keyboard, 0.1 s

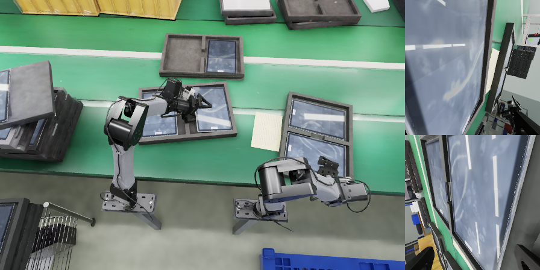R 472 886 328, 21 58 78, -13 81 -57, 91. L 17 894 600, 87 49 10, 48 -87 9, 92. Camera 963, 1 88 47, 100 -1 0

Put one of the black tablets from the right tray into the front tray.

L> a2 r12 w4 i1 l1 x1
